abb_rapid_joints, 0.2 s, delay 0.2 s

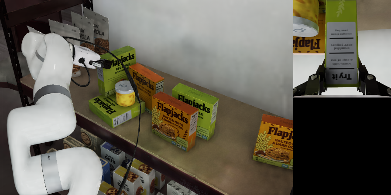R joints 55 24 -119 -57 74 -106, 537 431 184, 85 -18 -49, 21 98 0, 40. Camera -213 -326 744, 66 50 -56, 60 -80 0
MoveAbsJ [55.4,24.5,-119.4,-56.5,73.5,-105.9], vmax, fine, tool0;
g_MoveTo 39.6;

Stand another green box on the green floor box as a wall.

MoveAbsJ [55.0,22.3,-115.1,-57.0,72.1,-104.3], vmax, fine, tool0;
g_MoveTo 0.0;
